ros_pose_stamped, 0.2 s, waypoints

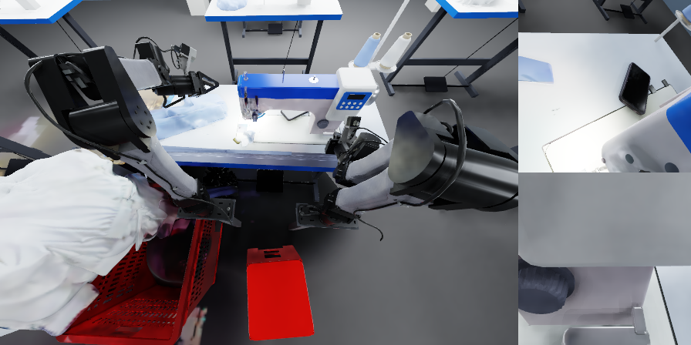R 315 -271 75, 94 -1 -33, -1 -100 0, 0. L 430 220 197, 56 -73 -38, -49 -67 56, 42. Camera -84 -2 561, 40 6 -91, 7 -100 -3
right_pose: {position: {x: 0.3148, y: -0.2711, z: 0.0746}, orientation: {x: 0.817, y: -0.002, z: 0.577, w: 0.002}}
right_gripper: {position: 0.0000}
left_pose: {position: {x: 0.4305, y: 0.2201, z: 0.1972}, orientation: {x: 0.823, y: -0.111, z: 0.396, w: 0.393}}
left_gripper: {position: 0.0415}

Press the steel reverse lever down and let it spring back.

right_pose: {position: {x: 0.3149, y: -0.2712, z: 0.0748}, orientation: {x: 0.817, y: -0.002, z: 0.577, w: 0.002}}
left_pose: {position: {x: 0.4413, y: 0.2238, z: 0.2072}, orientation: {x: 0.799, y: -0.060, z: 0.318, w: 0.506}}
left_gripper: {position: 0.0420}
